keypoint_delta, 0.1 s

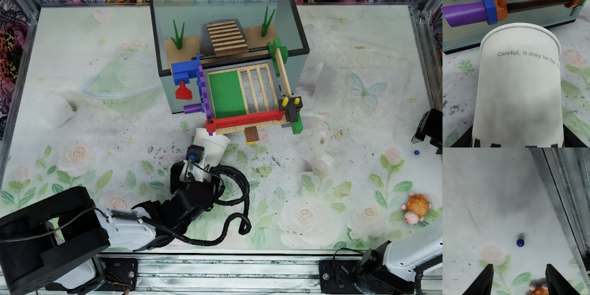R 475 783 292, 0 100 1, 86 1 -50, 57. L -56 820 255, 27 50 82, 96 -5 -29, 68. Camera 844, -1 94 34, 100 2 0

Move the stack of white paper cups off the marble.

R500500500504500498496500502 L533501498517449508531450520
